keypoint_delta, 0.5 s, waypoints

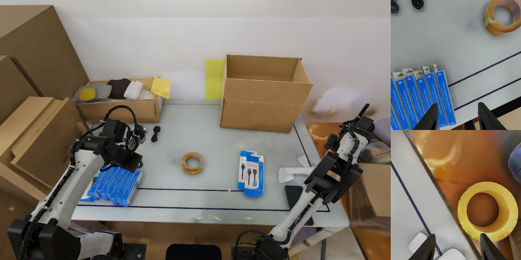R 632 746 544, 28 85 44, 84 1 -54, 53. L -242 656 416, 19 92 35, 89 -1 -46, 46. Camera 850, -1 75 66, 100 1 0

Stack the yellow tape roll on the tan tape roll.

R506509498507501496497500498 L500498502504500499497499503
